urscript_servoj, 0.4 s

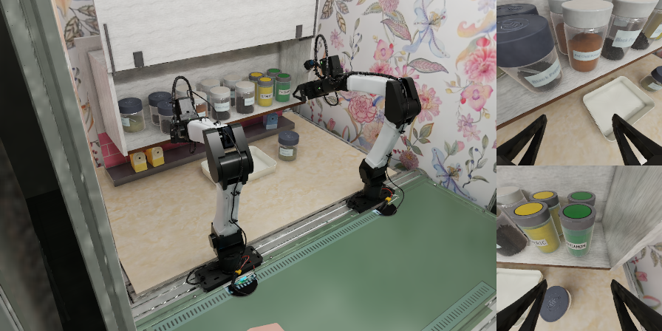R joints -3 76 65 -18 -5 -3, 420 -311 272, 88 5 -48, 5 -100 -1, 85. L joints -7 81 62 -14 19 11, 413 197 236, 75 -42 -51, -49 -87 0, 91. Camera -668 694 866, 69 -47 -54, -56 -83 0
servoj([-0.0524, 1.3281, 1.1368, -0.3119, -0.0939, -0.0441]) # right
rq_move(19) # right
servoj([-0.1229, 1.4115, 1.0887, -0.2518, 0.3275, 0.1964]) # left
rq_move(2) # left

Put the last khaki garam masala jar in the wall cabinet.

servoj([-0.1102, 1.2059, 1.0342, -0.2791, -0.1720, -0.0797]) # right
rq_move(18) # right
servoj([-0.3122, 1.3673, 0.9468, -0.0932, 0.2102, 0.1155]) # left
rq_move(0) # left
